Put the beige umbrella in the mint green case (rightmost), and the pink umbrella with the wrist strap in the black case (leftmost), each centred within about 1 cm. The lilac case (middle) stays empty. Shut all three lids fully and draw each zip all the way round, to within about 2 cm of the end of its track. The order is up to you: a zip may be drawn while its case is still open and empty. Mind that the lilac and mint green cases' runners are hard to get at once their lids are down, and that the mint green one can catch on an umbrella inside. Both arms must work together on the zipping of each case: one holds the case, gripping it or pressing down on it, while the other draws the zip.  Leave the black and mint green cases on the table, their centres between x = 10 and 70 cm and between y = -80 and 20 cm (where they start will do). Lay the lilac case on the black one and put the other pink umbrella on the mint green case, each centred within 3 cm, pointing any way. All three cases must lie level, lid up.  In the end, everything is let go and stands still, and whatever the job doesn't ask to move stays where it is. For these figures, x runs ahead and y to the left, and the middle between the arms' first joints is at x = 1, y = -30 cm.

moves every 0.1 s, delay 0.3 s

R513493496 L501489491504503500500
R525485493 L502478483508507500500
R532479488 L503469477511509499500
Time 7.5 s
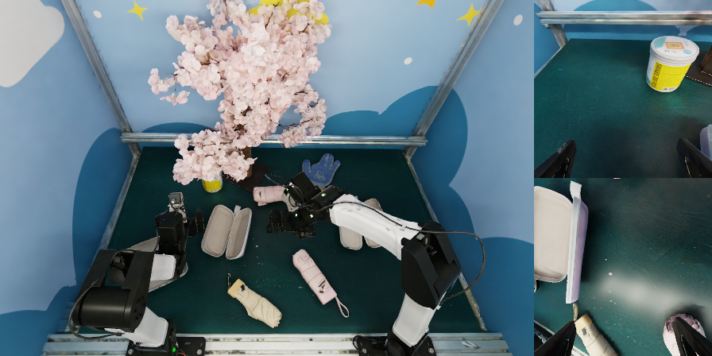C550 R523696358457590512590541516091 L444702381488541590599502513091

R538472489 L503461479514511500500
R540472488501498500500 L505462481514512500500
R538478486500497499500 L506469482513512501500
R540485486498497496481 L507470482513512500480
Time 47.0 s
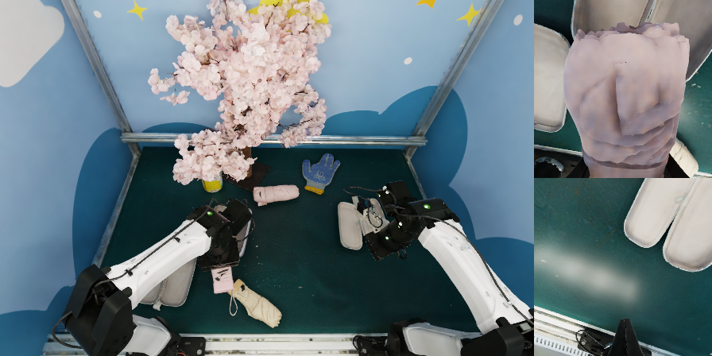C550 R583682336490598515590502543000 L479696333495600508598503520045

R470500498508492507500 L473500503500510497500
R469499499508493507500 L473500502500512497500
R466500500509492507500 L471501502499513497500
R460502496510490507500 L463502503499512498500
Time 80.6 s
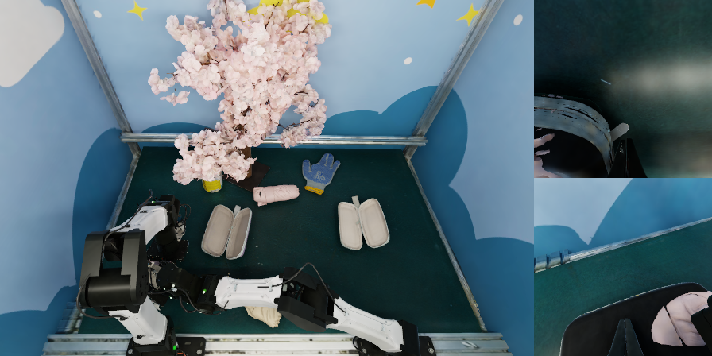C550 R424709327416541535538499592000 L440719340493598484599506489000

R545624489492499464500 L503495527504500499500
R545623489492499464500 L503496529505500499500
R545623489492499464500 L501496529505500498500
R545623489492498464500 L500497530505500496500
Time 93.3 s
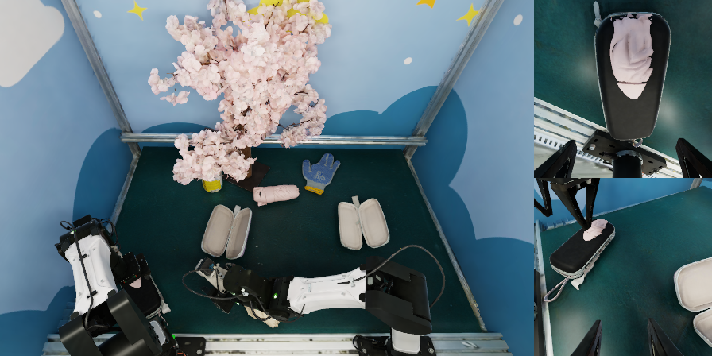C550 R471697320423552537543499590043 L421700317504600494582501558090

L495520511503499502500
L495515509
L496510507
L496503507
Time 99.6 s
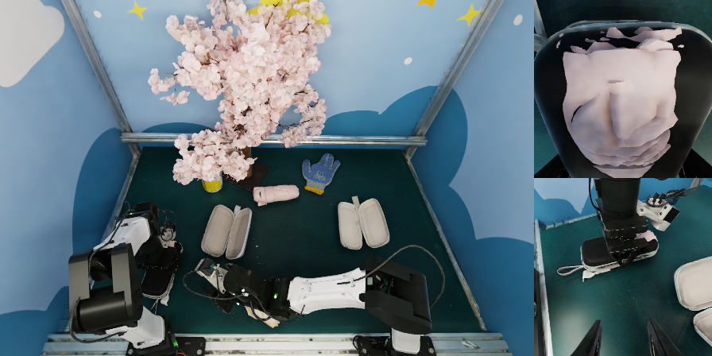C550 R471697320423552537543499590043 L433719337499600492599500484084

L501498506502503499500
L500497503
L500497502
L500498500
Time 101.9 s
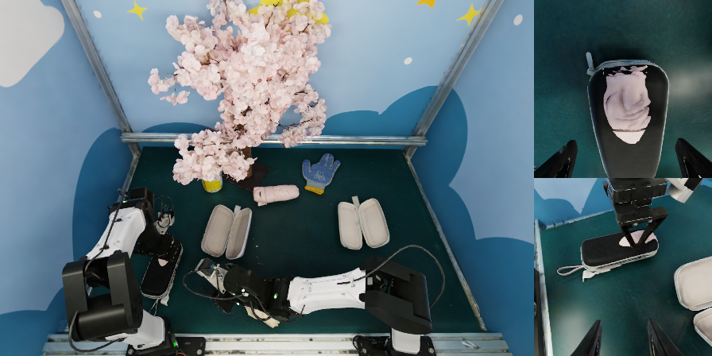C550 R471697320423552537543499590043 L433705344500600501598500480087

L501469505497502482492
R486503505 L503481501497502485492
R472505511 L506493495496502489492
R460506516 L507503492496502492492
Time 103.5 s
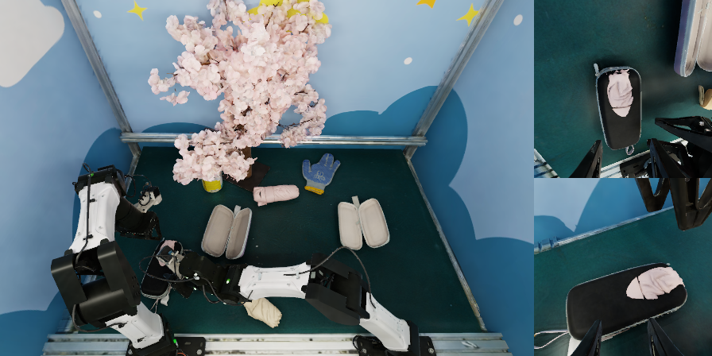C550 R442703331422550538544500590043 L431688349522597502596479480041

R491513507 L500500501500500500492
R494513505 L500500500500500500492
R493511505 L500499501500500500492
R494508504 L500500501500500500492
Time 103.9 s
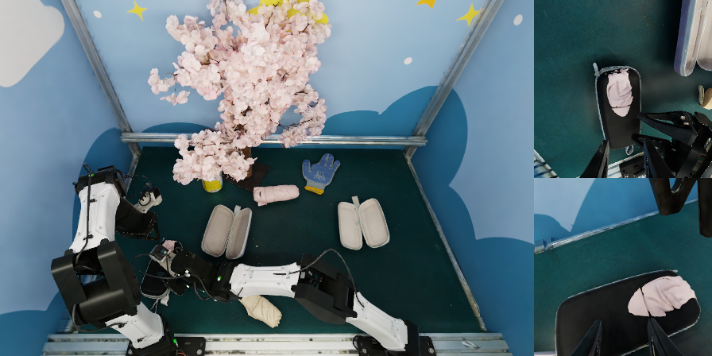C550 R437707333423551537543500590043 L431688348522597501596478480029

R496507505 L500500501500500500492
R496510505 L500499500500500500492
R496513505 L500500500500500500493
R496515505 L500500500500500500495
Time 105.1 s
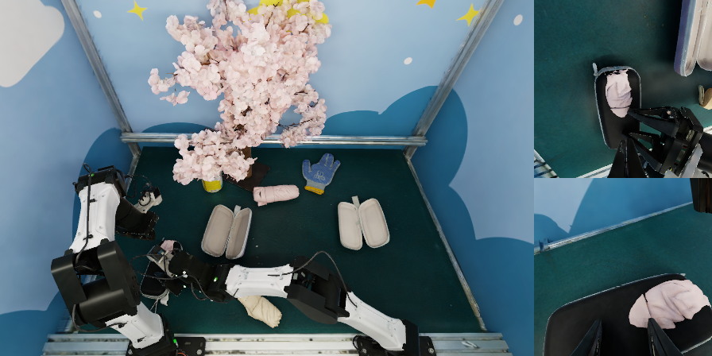C550 R434709334421549537543500590043 L431688348522597501596478480000

R505516501499501495500
R506515500499501495500
R506515499499500495500
R506515499499500495500
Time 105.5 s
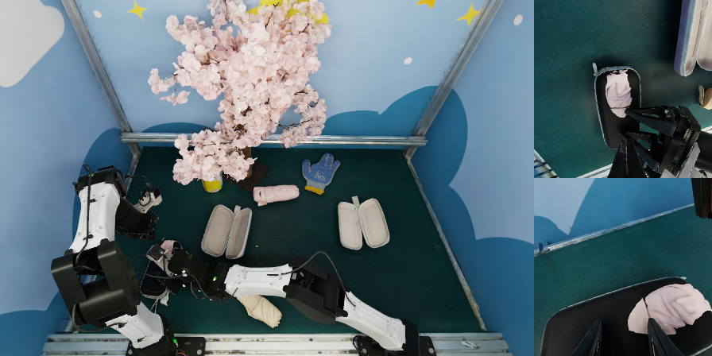C550 R433709335421548537542500591043 L431688348522597501596478480000

R506515499499500495500
R505515499499500495500
R517552495496500484500
R528589491492499473500
R539624487489499463500
R553660482486498452500
R560659481486499452500
R500500500500500500500
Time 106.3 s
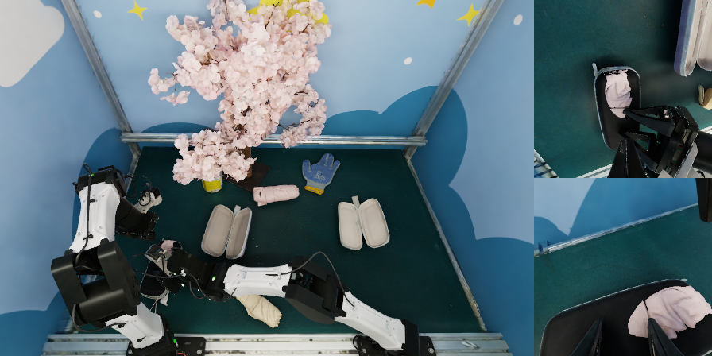C550 R431709336420548537542500591043 L431688348522597501596478480000

R500500500
R501502499
R501505499
R501505499
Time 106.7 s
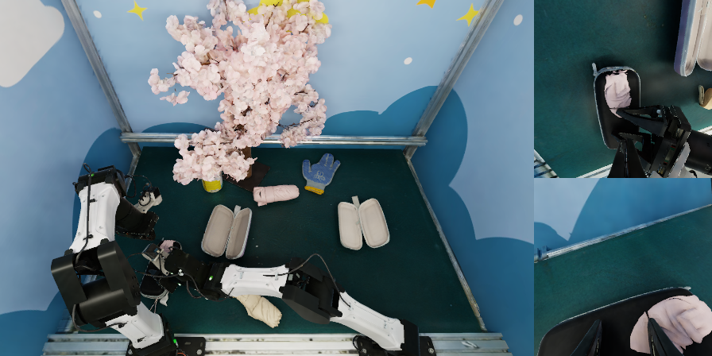C550 R429709336419546538542500591043 L431688348522597501596478480000

R501505499
R501505499
R501505499
R501505499
R507526497498499493500
R514546494496499487500
R519563493494499482500
R523578492493499477500
R527591490492499473500
R533604488491499469500
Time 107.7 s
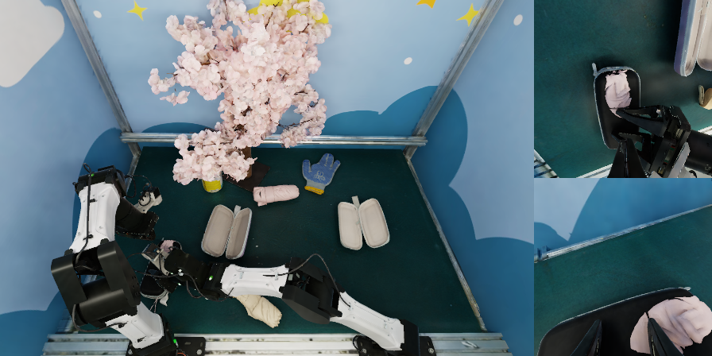C550 R429709336419546538542500591043 L431688348522597501596478480000

R539611486489499467500
R543617485488500465500
R545617484488500465500
R546617484488500465500
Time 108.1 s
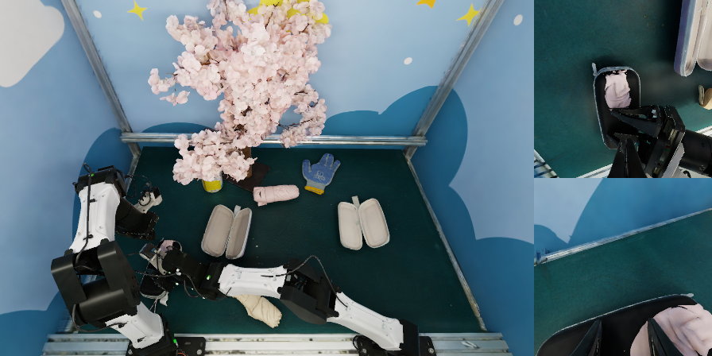C550 R427709337419544538542499591043 L431688348522597501596478480000

R547617483488500465500
R547616483488500465500
R547617483488500465500
R547616483488500465500
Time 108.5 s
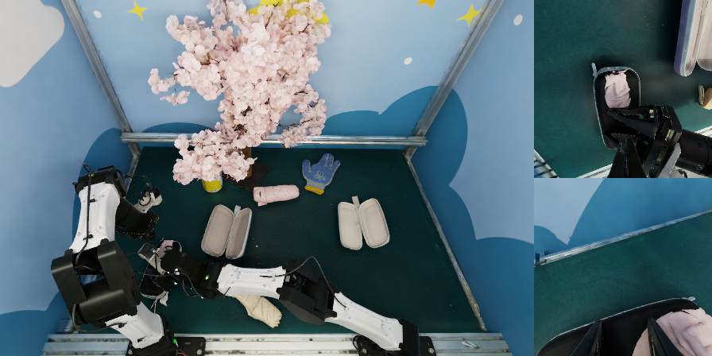C550 R426709337419544538542498591043 L431688348522597501596478480000

R547617483488500465500
R547617483488500465500
R547616483488500465500 L500507507497493503500
R547616483488500465500 L500513513495487505500
R547617483488500465500 L500520519492481507500
R547617483488500465500 L498523523492478509500
R547616483488500465500 L495522526492476511500
R547616483488500465500 L494521527493475512500
R547617483488500465500 L493522526493475513500
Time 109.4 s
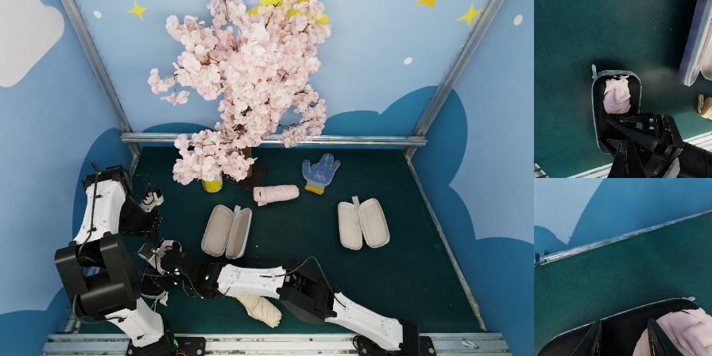C550 R426709337419544538542498591043 L433693351521598497597479491000

R547616483488500465500 L494524523493475513500
R547617483488500465500 L494525519494478511500
R547616483488500465500 L494526517496482510500
R547617483488500465500 L493525513498488508500
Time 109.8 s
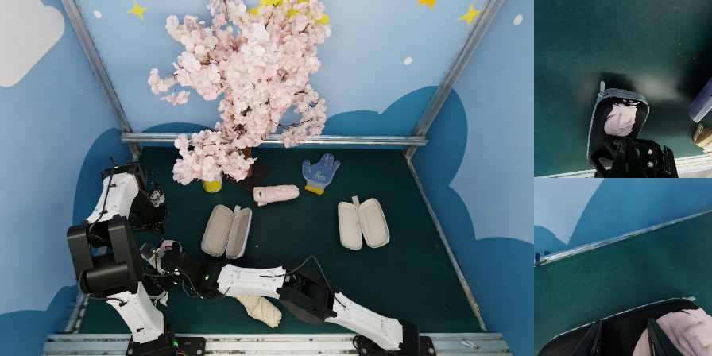C550 R426709337419544538542498591043 L433701358514598489598488516000

R547617483488500465500 L494523510500492507500
R547617483488500465500 L495521507501496506500
R547617483488500465500 L496520503500497505500
R547617483488500465500 L497519501500499504500
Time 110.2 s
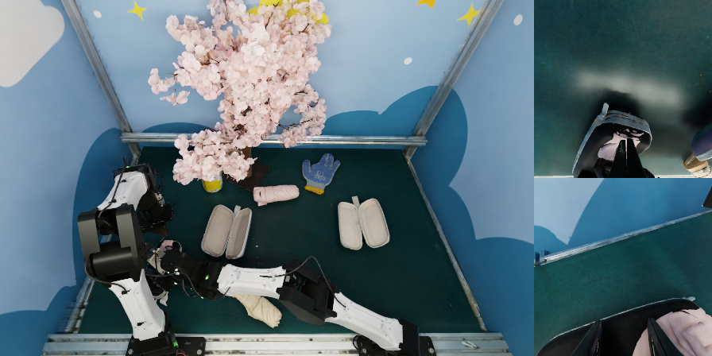C550 R426709337419544538542498591043 L433708361512598487595493529000

R547617483488500465500 L497517501499499504500
R547617483488500465500 L497516500499499504500
R547617483488500465500 L497515500499499504500
R547616483488500465500 L497516499499499504500
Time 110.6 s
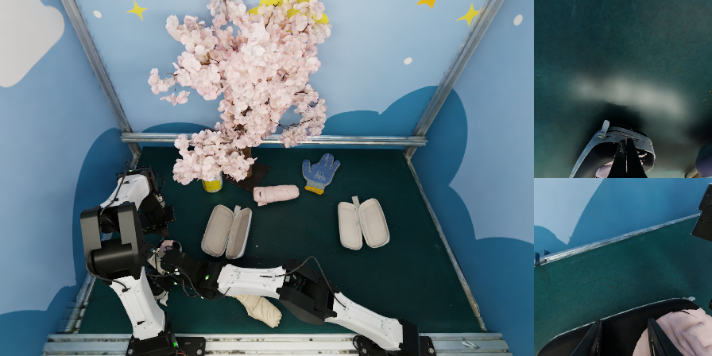C550 R426709337419544538542498591043 L432712362511599488595493531000

R547617483488500465500 L497514499499500504500
R547617483488500465500 L498512499499500503500
R547617483488500465500 L498509499499500503500
R547617483488500465500 L498507498499500503500
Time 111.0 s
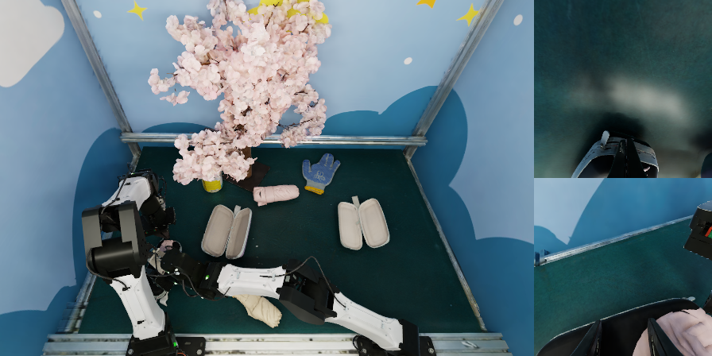C550 R426709337419544538542498591043 L432716363510599489595494531000

R547617483488500465500 L498506498498500503500
R547617483488500465500 L498506497498500503500
R547616483488500465500 L498505498498500503500
R547617483488500465500 L498504498
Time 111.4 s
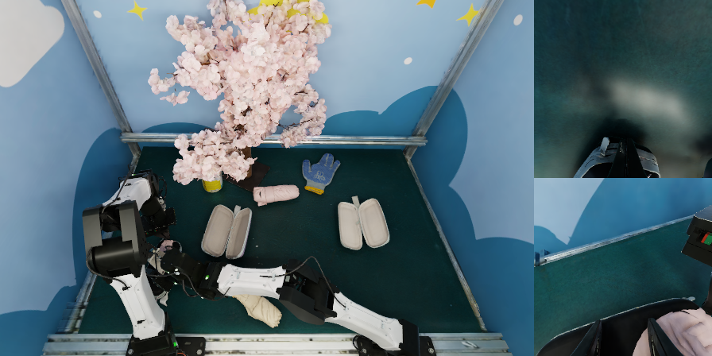C550 R426709337419544538542498591043 L432716363510599489595494531000

R547617483488500465500 L498502499
R547617483488500465500 L498501499
R547617483488500465500
R547617483488500465500
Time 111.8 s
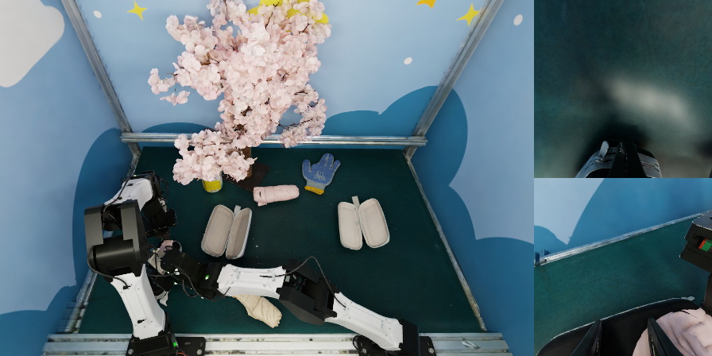C550 R426709337419544538542498591043 L432718363508599488595496531000

R548617483488500465500
R547617483488500465500
R547616484488500465500
R547615484488500465500 L497500499500495500500
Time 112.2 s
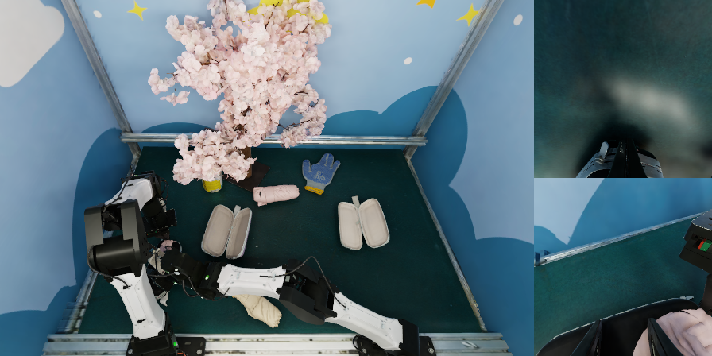C550 R426709337419544538542498591043 L432718363507599488595497531000

R547617483488500465500 L494500499500491500500
R547616483488500465500 L493499499499487499500
R547617483488500465500 L493499499499488499500
R547617483488500465500 L491499498499487499500
R547616483488500465500 L490498497499486499500
R547617483488500465500 L489497495499485498500
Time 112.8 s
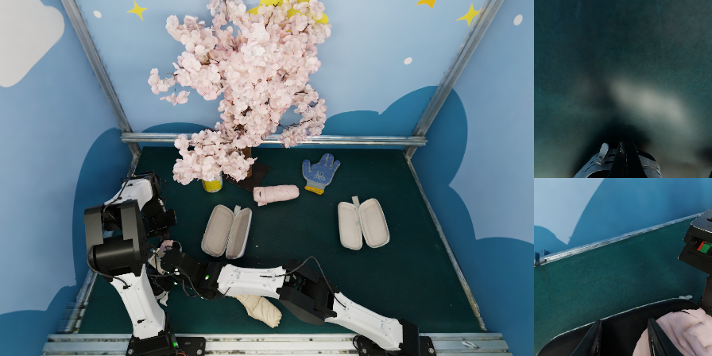C550 R426709337419544538542498591043 L431718363507599488593498537000

R547617483488500465500 L490497495499486498500
R547617483488500465500 L492497494499486498500
R547617483488500465500 L493497493499486498500
R548616483488500465500 L494497492499486498500
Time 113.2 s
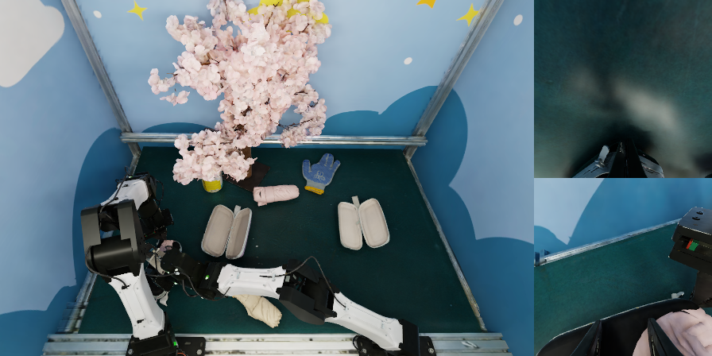C550 R426709337419544538542498591043 L428718362508599489588498548000

R548616483488500465500 L494496492500486498500
R547616483488500465500 L494495493501487498500
R547615484488500465500 L495493492501486498500
R547614484488500465500 L495492491501486498500
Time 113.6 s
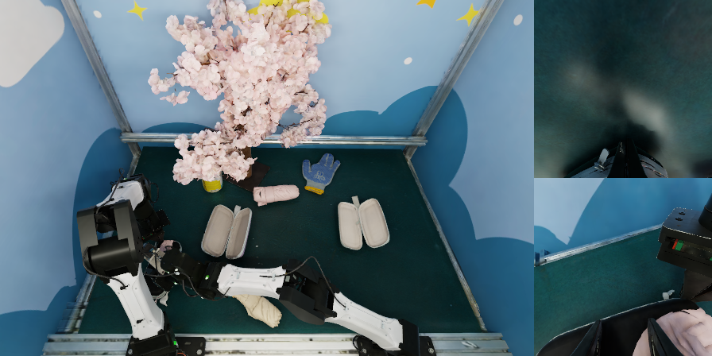C550 R426709337419544538542498591043 L426719361510599488581499559000

R547616483488500465500 L495490490501486498500
R547617483488500465500 L496489489501486498500
R548617483488500465500 L497489488501486498500
R548617483488500465500 L498489488501486498500
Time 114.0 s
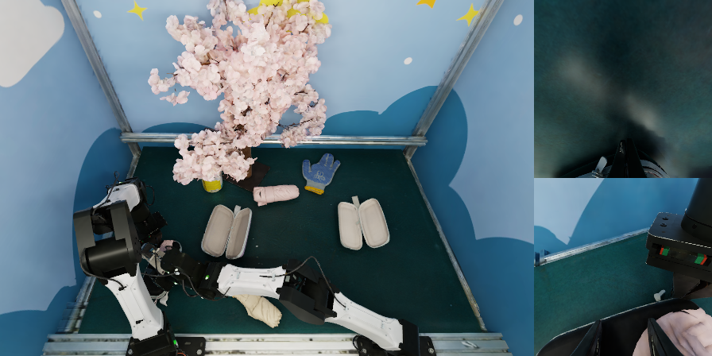C550 R426709337419544538542498591043 L424720359512599489573499568000

R547616483488500465500 L499489488501486498500
R547614483488500465500 L500490490501490498500
R547615484488500465500 L501490490501488497500
R547616483488500465500 L501490490501486497500
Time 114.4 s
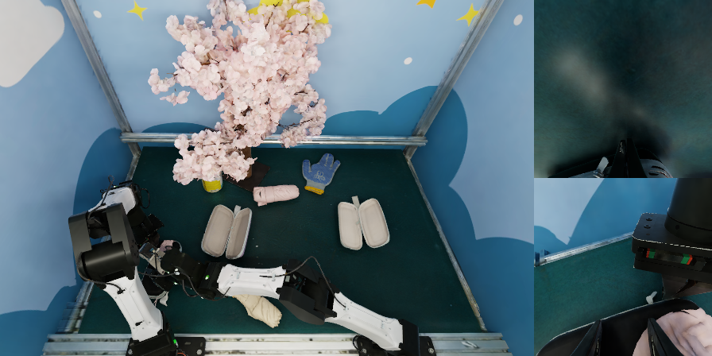C550 R426709337419544538542498591043 L422720357513599490564499577000

R548616483488500465500 L500490489501484497500
R548617483488500465500 L500489489501481497500
R547616483488500465500 L500490490501479497500
R547614483488500465500 L501490491501482497500
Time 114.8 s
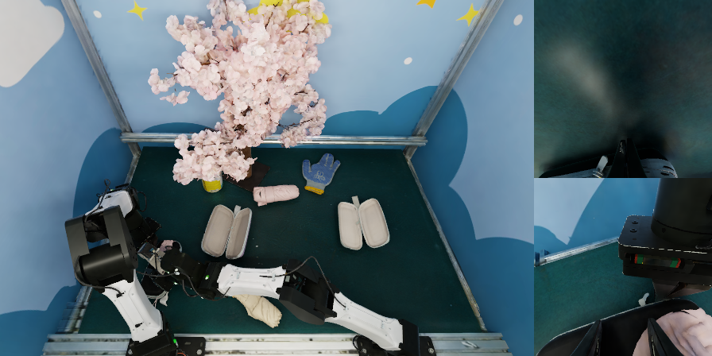C550 R426709337419544538542498591043 L421720354514599491555500583000

R547614483488500465500 L501490492501486497500
R547616483488500465500 L500490491502490498500
R548616483488500465500 L500490490502493498500
R548616483488500465500 L499490489502494498500
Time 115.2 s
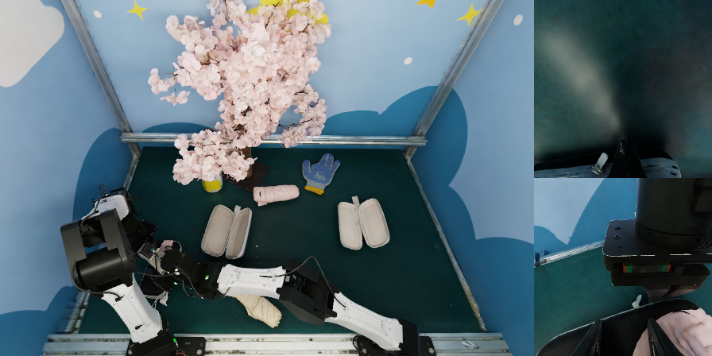C550 R426709337419544538542498591043 L421720351517598493540500592000

R547615483488500465500 L499490490502495497500
R547614483488500465500 L500490493501496498500
R547615483488500465500 L501490495501497498500
R547616483488500465500 L501490496
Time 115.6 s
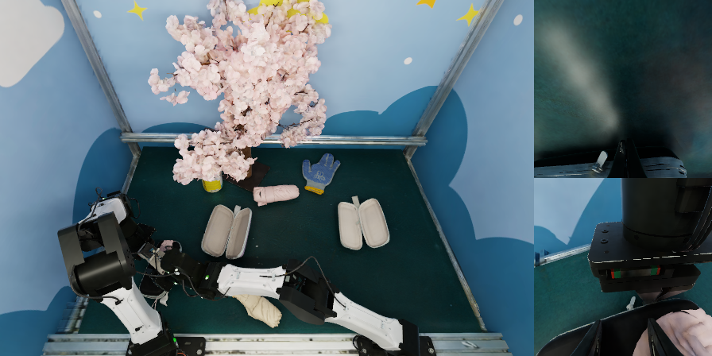C550 R426709337419544538542498591043 L421720349518598494534499594000

R548616483488500465500 L501490496
R547616483488500465500 L501490496
R547615484488500465500 L501491497
R547614483488500465500 L502494498
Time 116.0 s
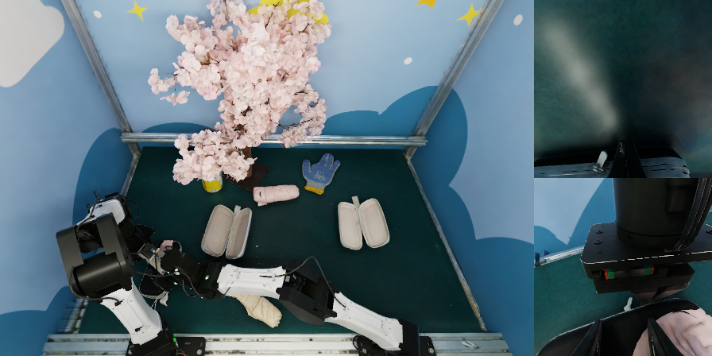C550 R426709337419544538542498591043 L420720348518598495533499595000

R548617483488500465500 L502498499
R548617483488500465500
R547615484488500465500
R547614483488500465500
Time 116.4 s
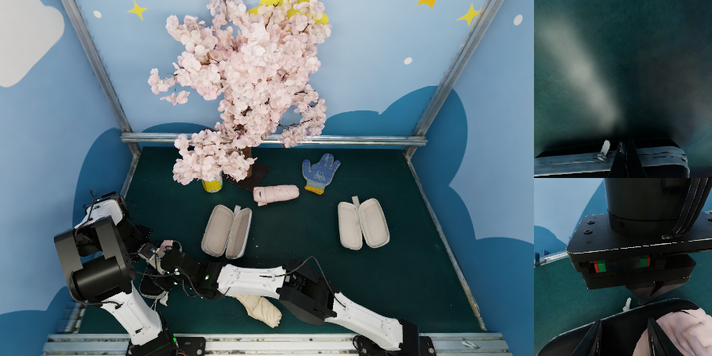C550 R426709337419544538542498591043 L420717347519598496531498595000

R547615483488500465500
R548617483487500465500 L499500497
R548616483488500465500 L498500494501499500500
R547616483488500465500 L498500492501498499500
R547614483488500465500 L498500490
R547614483488500465500 L498501490500499500500
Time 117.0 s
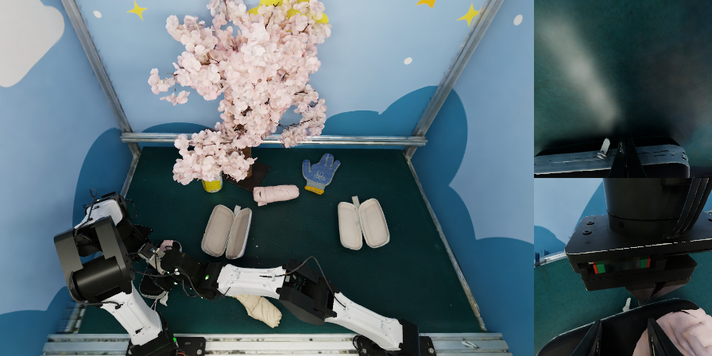C550 R426709337419544538542498591043 L421717347520598496531498595000

R547616483488500465500 L498502491500499500500
R548616483487500465500 L498502491
R548616483488500465500 L498502490499499499500
R547616483488500465500 L498502489
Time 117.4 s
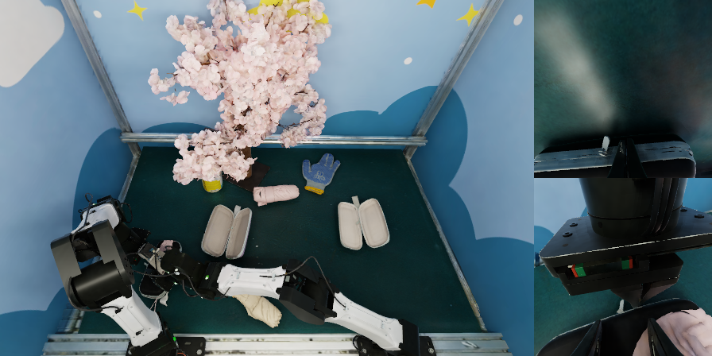C550 R426709337419544538542498591043 L420717345521598498527496596000

R547615483488500465500 L498502488499499499500
R547614484488500465500 L498502487
R547616483488500465500 L499502488499500500500
R548617483487500465500 L499502488499500500500
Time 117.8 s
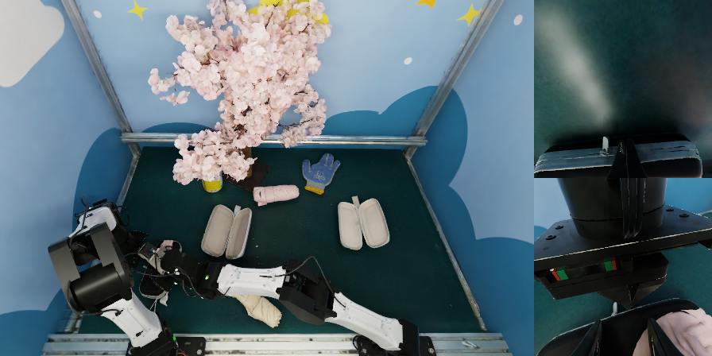C550 R426709337419544538542498591043 L420717343523597499524495597000

R548617483487500465500 L499502488499500499500
R547616483488500465500 L499503487499500499500
R547615483488500465500 L499503487499500499500
R547615483488500465500 L499503487499500499500
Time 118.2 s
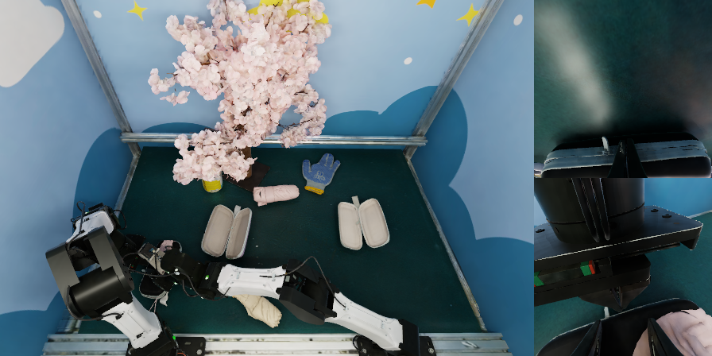C550 R426709337419544538542498591043 L419717340523597500521495598000

R548616483488500465500 L500502488
R548616483488500465500 L500502488499500499500
R547615483488500465500 L500502488
R547614483488500465500 L500502488
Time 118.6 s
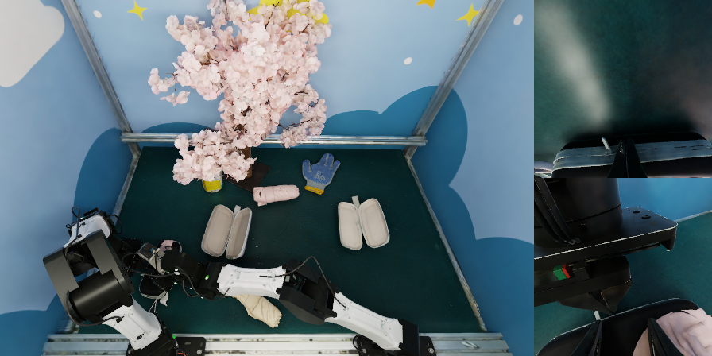C550 R426709337419544538542498591043 L419717337525597501518494598000

R547614483488500465500 L500502488499501499500
R547616483488500465500 L501502487
R548616483488500465500 L501502488499501499500
R548616483488500465500 L501502488500501499500
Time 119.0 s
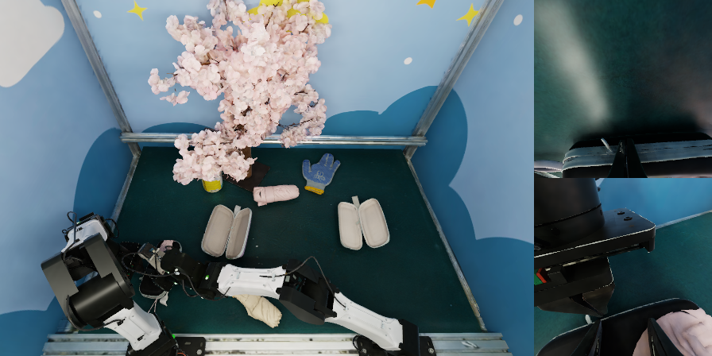C550 R426709337419544538542498591043 L418717334525597502516494598000

R547615483488500465500 L501502489500501498500
R547615484488500465500 L501502488
R547614483488500465500 L501502489500502498500
R548616483488500465500 L501502489501503498500
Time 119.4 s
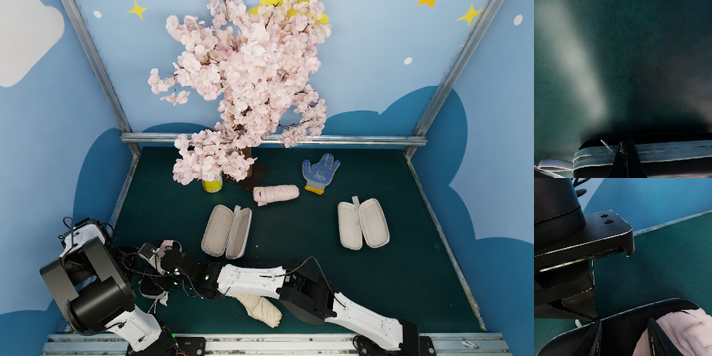C550 R426709337419544538542498591043 L418717331526597503514493599000

R548617483488500465500 L501501491501503498500
R547616483488500465500 L501501491501503498500
R547615483488500465500 L501501491501503498500
R547614483488500465500 L501501490501503498500
